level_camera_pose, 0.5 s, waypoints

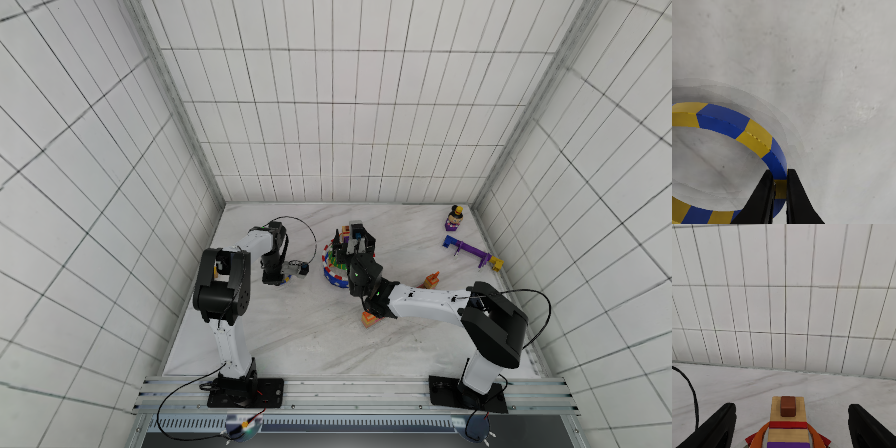R 45 625 500, -11 -1 99, 99 1 11, 73. L -202 859 461, -1 100 -5, 6 -5 -100, 7. Camera 893, 0 76 65, 100 0 0
R511656375489499599599501511073 L449715365499600495506495400007

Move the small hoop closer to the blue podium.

R511657375489500599599501511073 L451717367499600500505500400000
